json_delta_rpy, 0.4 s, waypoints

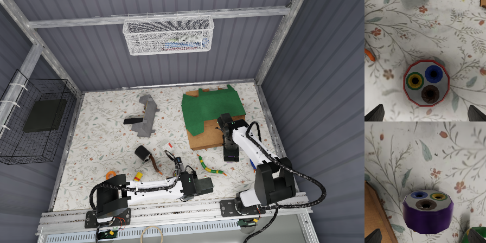R 239 -281 80, -1 -15 -99, -99 13 -1, 88. L 136 -35 64, 49 10 -86, 19 -98 0, 87. Camera -87 -37 962, 51 -2 -86, -7 -100 -1

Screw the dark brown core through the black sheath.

{"right": {"position": {"x": -8.9, "y": 20.9, "z": 13.0}, "rotation": {"roll": -0.5, "pitch": -0.8, "yaw": 9.1}, "grip": 0.38}, "left": {"position": {"x": 3.3, "y": 2.1, "z": 39.5}, "rotation": {"roll": -1.3, "pitch": -0.8, "yaw": 0.1}, "grip": 0.88}}
